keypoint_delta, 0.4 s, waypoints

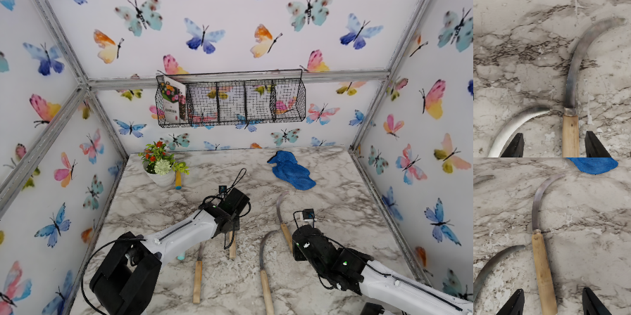R 203 724 315, -6 70 71, 100 1 7, 50. L -54 754 394, -4 87 49, 100 1 6, 51. Camera 831, -1 73 68, 100 1 0

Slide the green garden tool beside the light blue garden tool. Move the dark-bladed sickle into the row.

R457495469513529469504528465 L456492516501466548492468544
